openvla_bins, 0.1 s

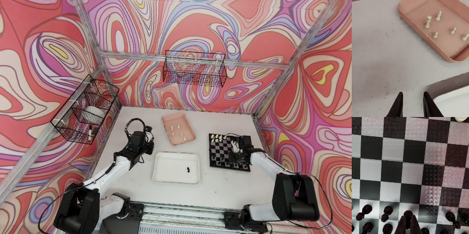R 353 260 883, -2 36 93, 100 5 0, 7. L -152 153 852, 22 -11 97, 95 25 -19, 22. Camera 882, 3 -65 -76

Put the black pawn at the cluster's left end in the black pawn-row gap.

128 129 128 128 128 128 9 128 128 128 128 128 128 64
